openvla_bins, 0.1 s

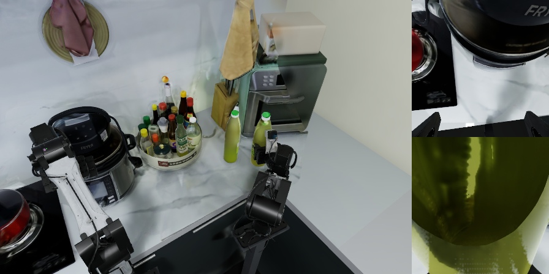R 234 27 1148, -23 -57 79, 97 -14 18, 59. L -399 125 835, -20 35 91, 90 -30 32, 95. Camera 973, 0 -73 -68

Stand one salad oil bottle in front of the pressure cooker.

128 129 129 127 128 128 49 128 128 128 128 128 128 255
